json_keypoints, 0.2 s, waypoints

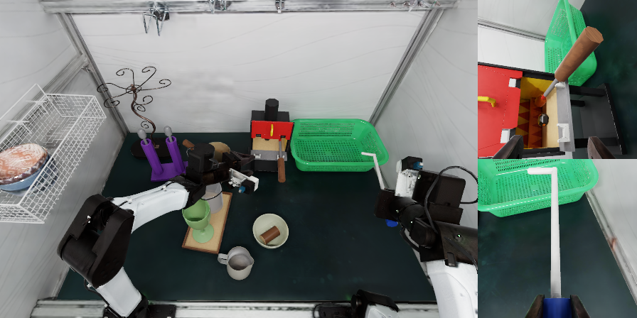R 243 -361 262, 73 -18 -66, -24 -97 0, 22. L 398 -12 202, 47 -84 -27, -36 10 -93, 54. Camera -78 14 792, 65 1 -76, 1 -100 -1
{"right": {"points": [155.1, -339.8, 341.3, 247.5, -340.9, 261.9, 237.6, -381.6, 262.0]}, "left": {"points": [340.9, 89.1, 234.1, 384.3, -7.9, 167.3, 410.8, -15.1, 235.7]}}

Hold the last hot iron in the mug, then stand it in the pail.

{"right": {"points": [155.3, -339.8, 341.5, 244.9, -351.6, 261.9, 240.2, -371.0, 261.9]}, "left": {"points": [343.9, 58.5, 219.3, 388.8, -40.6, 156.7, 390.9, -57.5, 228.4]}}
